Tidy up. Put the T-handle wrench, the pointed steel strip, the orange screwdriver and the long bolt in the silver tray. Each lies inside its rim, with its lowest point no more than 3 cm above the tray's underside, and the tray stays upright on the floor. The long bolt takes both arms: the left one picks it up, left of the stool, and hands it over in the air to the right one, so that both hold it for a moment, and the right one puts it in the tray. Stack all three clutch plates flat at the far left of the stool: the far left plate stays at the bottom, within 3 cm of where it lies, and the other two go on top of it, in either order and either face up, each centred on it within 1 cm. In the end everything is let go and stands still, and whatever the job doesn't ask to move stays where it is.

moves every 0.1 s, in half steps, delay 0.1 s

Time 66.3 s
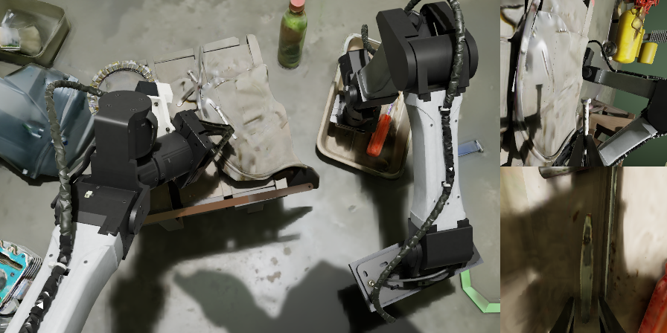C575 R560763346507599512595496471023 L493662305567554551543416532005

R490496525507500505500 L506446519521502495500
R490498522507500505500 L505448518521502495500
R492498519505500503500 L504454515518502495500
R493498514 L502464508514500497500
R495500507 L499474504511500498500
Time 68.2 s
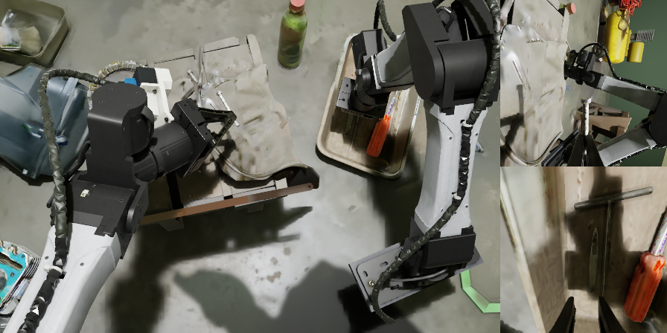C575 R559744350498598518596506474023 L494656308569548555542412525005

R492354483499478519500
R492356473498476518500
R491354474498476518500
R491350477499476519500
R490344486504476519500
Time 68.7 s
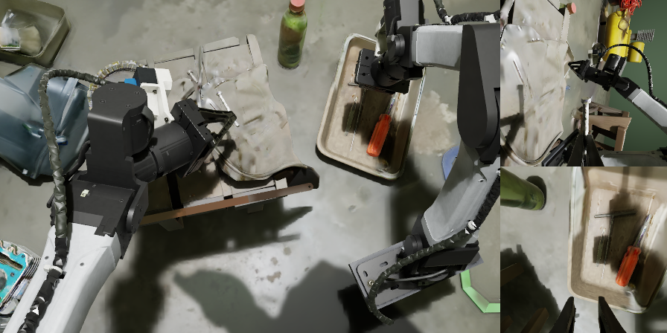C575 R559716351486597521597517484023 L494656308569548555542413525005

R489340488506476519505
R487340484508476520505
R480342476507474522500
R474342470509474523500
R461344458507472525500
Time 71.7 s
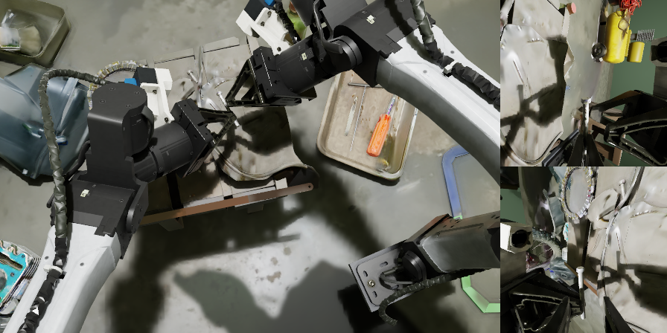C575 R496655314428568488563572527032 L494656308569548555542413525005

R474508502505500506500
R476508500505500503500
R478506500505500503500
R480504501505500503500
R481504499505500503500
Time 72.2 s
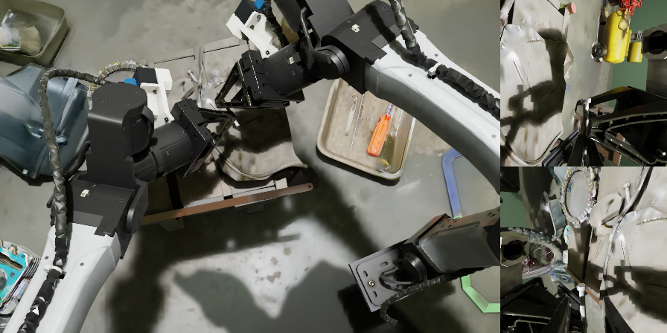C575 R492657314427567489563573527032 L494656308569548555542413525005

R482506498505498503500
R486502495505498503500
R491500496
R493498495
R495496494
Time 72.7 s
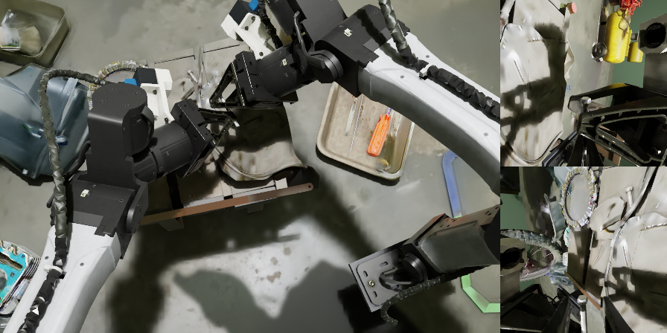C575 R490659315427567490563573527032 L494656308569548555542413525005

R495496494
R495496494
R497496493
R499496494
R500496493
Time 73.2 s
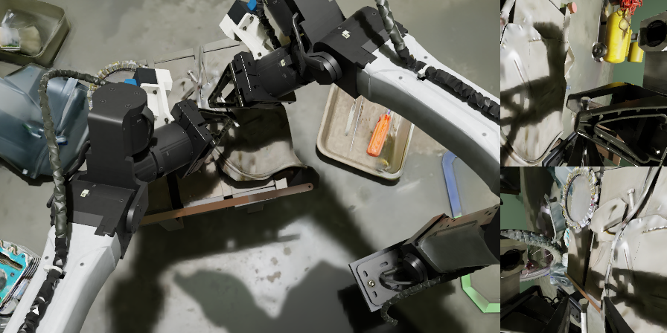C575 R489659315426567491562573528032 L494656308568548554542413525005

R500494493
R500494493
R502494494
R502494494
R502496494
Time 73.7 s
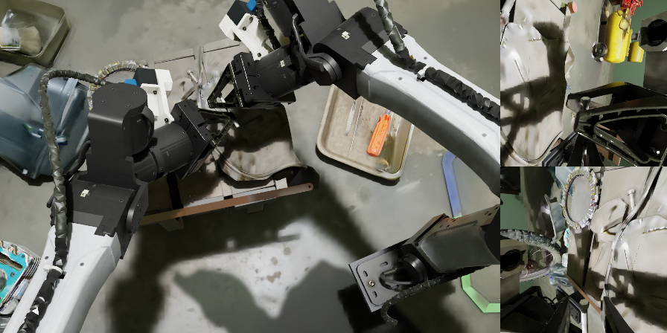C575 R489659315426567491562573528032 L494656308569548554542413525005

R502496494
R501498496
R501500496
R501500496
R501500496
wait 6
R499500497499498502467
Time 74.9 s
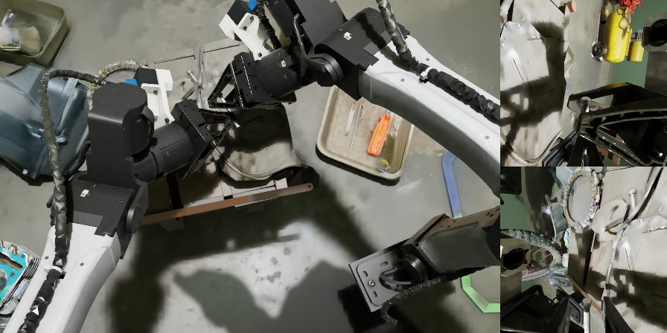C575 R489658314426567491562573529032 L494656307569548554542413525005

R499500497499498502467
R500502500500500500486
R498500499497500501494
R498500499497500501494
R498500499497500501494
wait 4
L500500500503500499515
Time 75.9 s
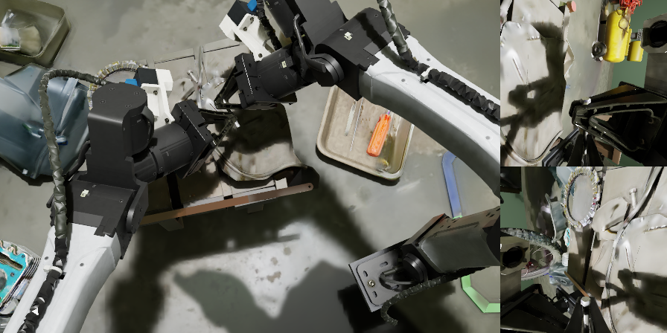C575 R490658314426567491562573529007 L494656307569548554542413525005

L500500500503500499515
L500498500503500499510
L501494503
L501494503
L501494503
R521486502500502500494 L485482487503500499507
R540470506 L472472471503500499507
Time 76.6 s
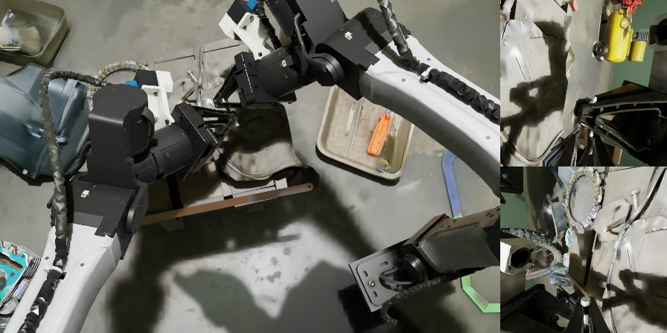C575 R489658314425566491561574529007 L494657307569549554542413526020

R565462515505504496494 L457460453503502499509
R580458525512508493494 L444458444497502501506
R584462543520512492494 L444478430484506501509
R589468558528518490494 L453498419472512502507
R587480567531520487494 L459502418470514501508
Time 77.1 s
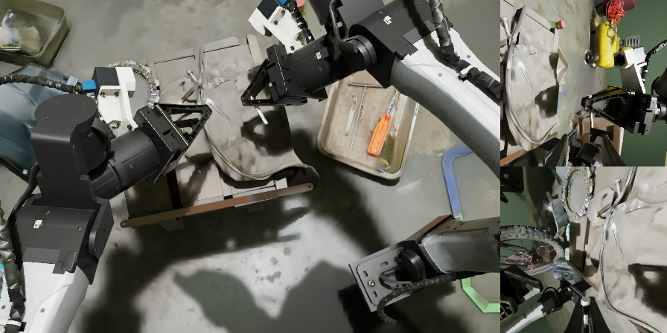C575 R501653314426566489562574525007 L484644303566543561542411518035

R588490570533520484494 L461500415470516498505
R589496576534522479494 L466498416472514498507
R592498578536522476494 L470496416473514496505
R594496579537522474494 L473496419476512493507
R598496580537522474494 L477496421477512491505
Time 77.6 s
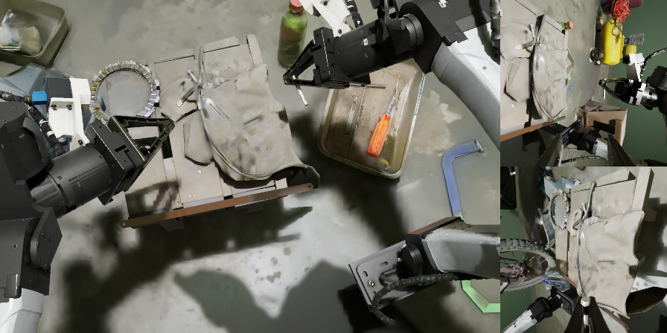C575 R514652321428570501568570523007 L474638296566548558545413520045

R600494581536522472494 L480498426478510490506
R601494579533522469494 L485496429479510488500
R601494579531522468494 L490496433482510488505
R604496578529522469494 L494494435483510486500
R607506578525522466494 L497494440486508485500
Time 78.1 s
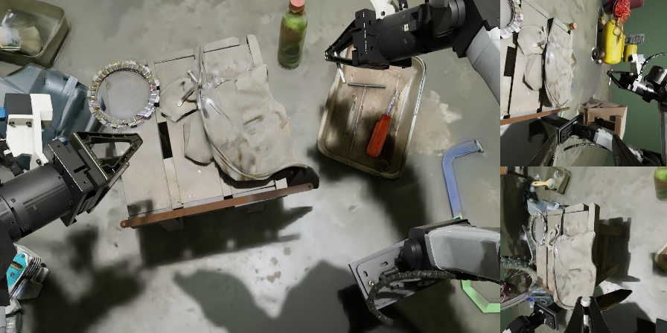C575 R531652331437576518577559522007 L465633288565549558546414521054

R607512578521522466494 L501494445486508485500
R607520578518522464494 L505496447487506487500
R608524576515522464494 L507496451489506485500
R607530574513522463494 L509498455489506485505
R607534574512522462494 L512498462487506484505
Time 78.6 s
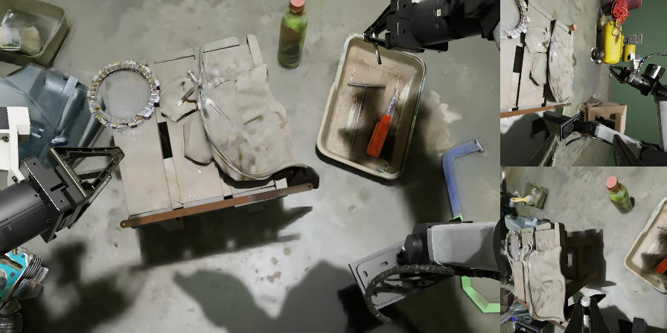C575 R546655340448581528586549516007 L461631284565548559546414520056

R606542572512522462494 L515500467486506485500
R604546574510522464494 L518504471484506484500
R601554572510522464494 L518506471484504484500
R597564567508522464494 L516508472484504484500
R590576559505522465494 L516508472484504484500
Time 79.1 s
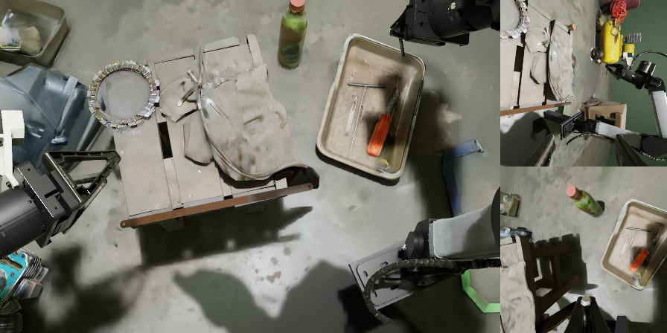C575 R557663346460587530591540508007 L461630282565548559547414519060

R585584553502522465494 L514508476486504485500
R578590549502522465494 L514508480486502488500
R575590546503524468494 L510508485488502492500
R570592543504524469494 L507508490492500494500
R565592542504524469494 L503506495
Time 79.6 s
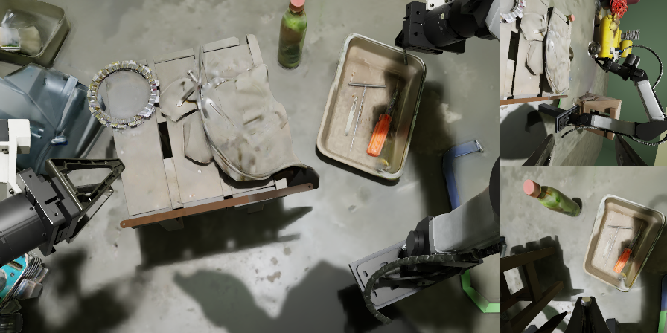C575 R564678351471592528595530500007 L462630280569547556542412522060

R561592539506524470494 L501504498
R556590538505524472494 L500504500
R550590537506524473494 L500504500
R546590536506522473494 L500504500
R544592535506522473494
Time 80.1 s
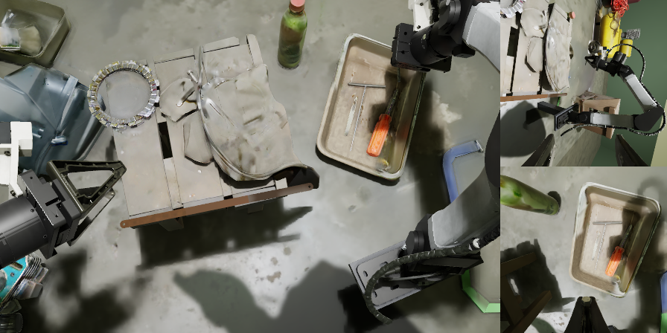C575 R568696352480595524597523491007 L463630279569547555541412523060

R544590535508522471494
R545590533508522471494
R545590533509522472494
R545590533509522472494
R545590533509522472494
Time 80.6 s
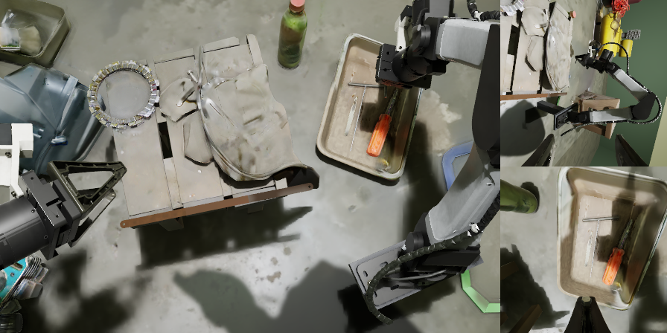C575 R568715352487597521597517485007 L463630279569547555540412524060

R545590531509522472494
R545590531510522471494
R544590528510522471494
R544590528510520471494
R544588528511518474494
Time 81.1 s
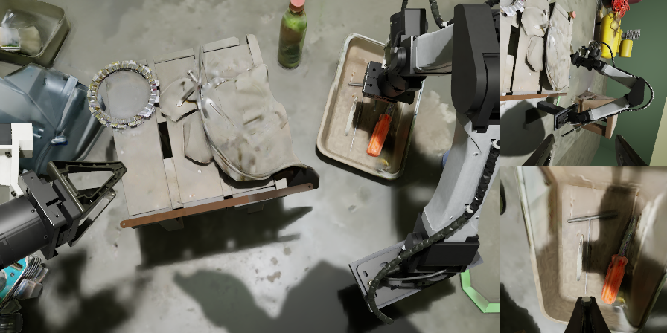C575 R568733352494598519597510478007 L463630279569547555540412524060

R545586531513516475494
R544554538515516479494
R543546544516514480494
R543542544516512480494
R541550540516510480494
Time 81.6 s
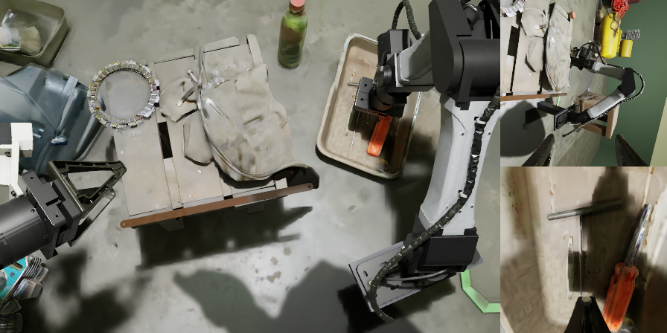C575 R569749350499599517597506474007 L463630279569547555541412524060

R541540526511510481494
R540534523511510481494
R538526529511510481494
R540528530512510482494
R539528524511510481494
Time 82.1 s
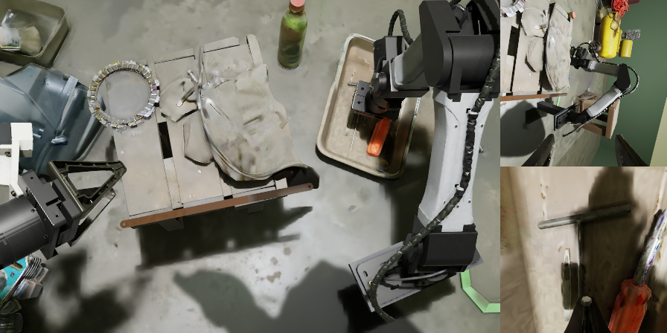C575 R569756352499598519596506474007 L463630279569547555541412524060

R540528520508510481494
R540526520508510481494
R540524523510510482494
R540524520508510481494
R539518517508510481514
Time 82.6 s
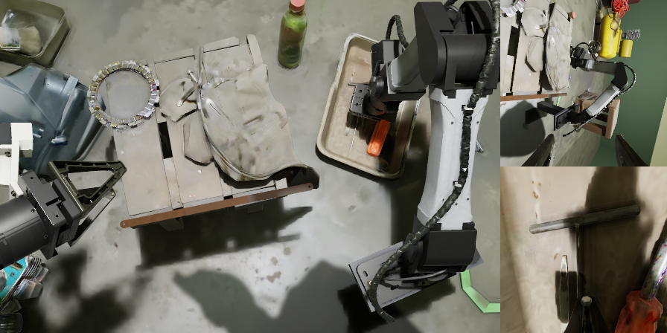C575 R569760353499598519596506474007 L463630279569547555541412524060

R539514517508510481512
R539510517508510481509
R539508517508510481500
R540510516508510481500
R540510516508510481500
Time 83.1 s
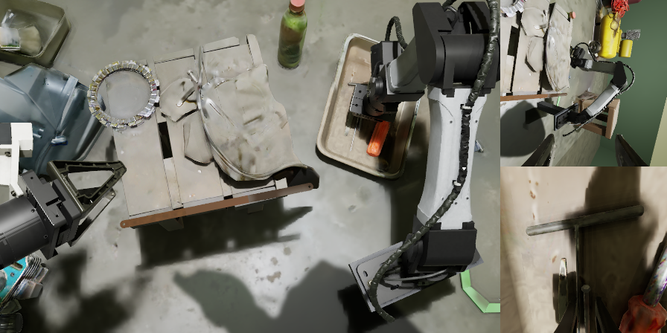C575 R569761353499598520596506474018 L463630279569547555541412524060

R537508513507508483500
R534508507504508483500
R529504503502506487500
R524500504502504489500
R517498504503504492500
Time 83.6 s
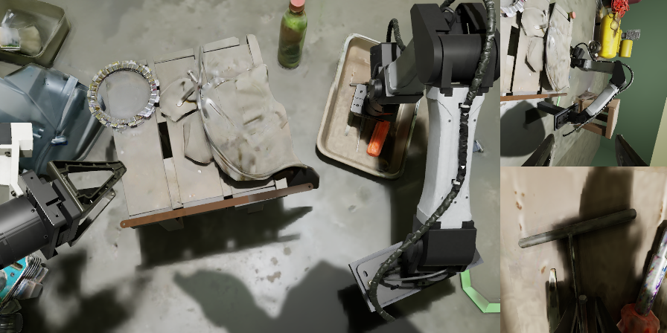C575 R572763354505597522596501472018 L463630279569547555541412524060

R512498503
R506500502
hold
hold
hold
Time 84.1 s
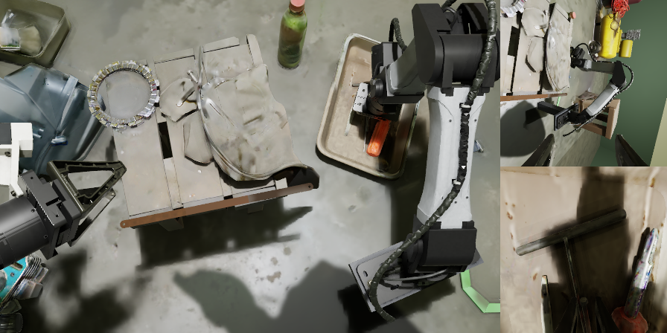C575 R574762355508597524596499471018 L463630279569547555541412524060

hold
R497474498
R498448499
R497406498499500502514
R498364506502498501514
R497340515504498501521
R497340508502498501513
R497352491494498501522
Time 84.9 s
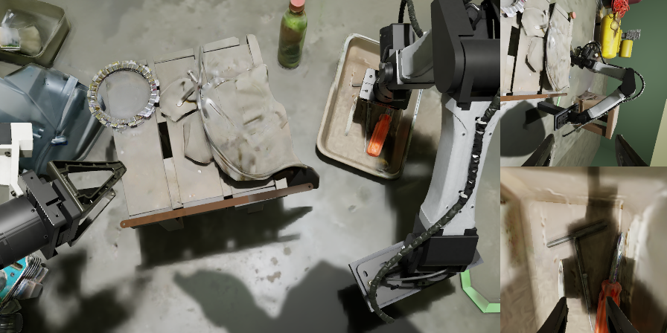C575 R574747356509597525595499470037 L463630279569547555541412524060

R496362473490498500516
R497408469487498501509
R498448474490498500500
R498480482492498502500
R497488486494498501500
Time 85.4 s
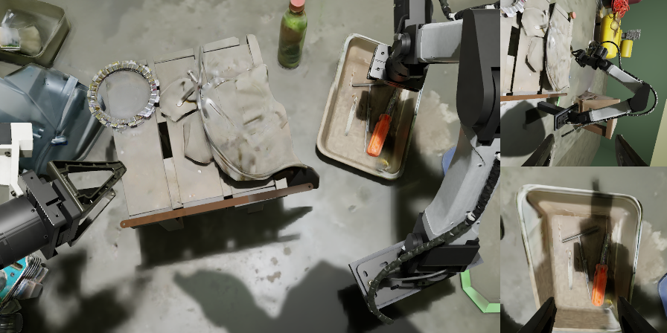C575 R574724357509596525595499470059 L463630279569547555541412524060

R497486493
R497486498
R496484502
R497484505
R497486505
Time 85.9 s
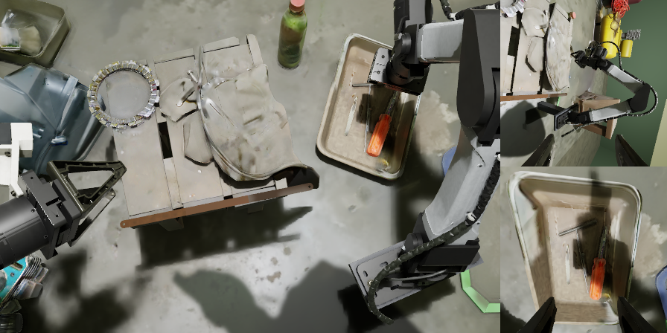C575 R574724355509597522595498470059 L463630279569547555541412524060

R497492505
R496498502
hold
hold
hold
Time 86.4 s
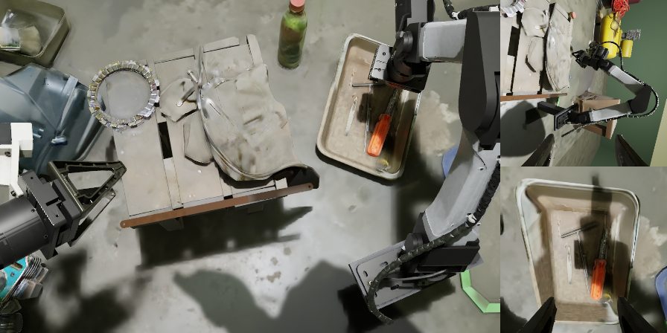C575 R574722355508597523595499470059 L463630279569547555541412524060

hold
hold
hold
hold
hold
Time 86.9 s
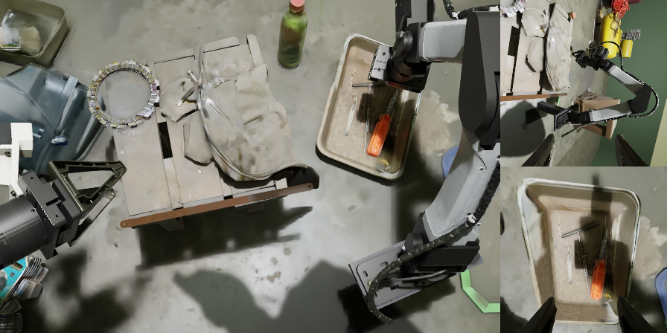C575 R574722355508597523596499471059 L463630279569547555541412524060

hold
hold
hold
hold
hold
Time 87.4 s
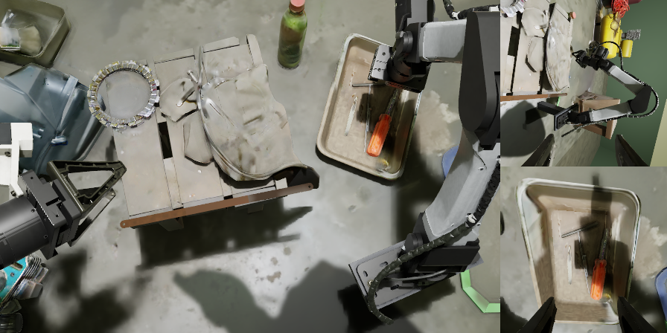C575 R574722355508597523596499471059 L463630279569547555541412524060

done
